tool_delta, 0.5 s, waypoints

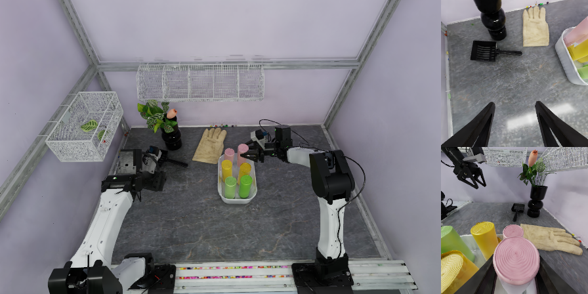R 101 731 587, -99 16 6, 6 -2 100, 43. L -241 688 424, 13 79 60, 97 2 -23, 63. Camera 872, 0 77 64, 100 0 0

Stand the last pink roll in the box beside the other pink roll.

R478493504504502500457 L500500500500500500502
